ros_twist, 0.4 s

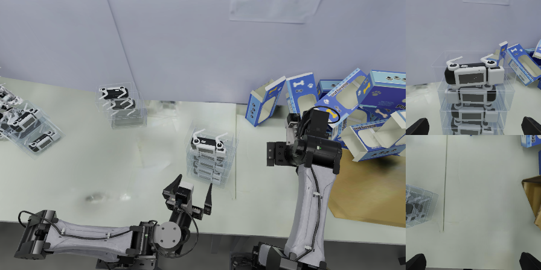R 275 -267 294, 46 3 -89, 1 -100 -2, 91. L 175 0 281, 96 -26 1, -26 -96 1, 91. Camera -102 -45 960, 55 4 -84, 6 -100 -1

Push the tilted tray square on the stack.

right_twist: {linear: {x: 0.000, y: 0.000, z: 0.000}, angular: {x: 0.00, y: 0.00, z: 0.00}}
right_gripper: {position: 0.092}
left_twist: {linear: {x: -0.001, y: 0.000, z: 0.001}, angular: {x: 0.00, y: -0.01, z: -0.01}}
left_gripper: {position: 0.092}
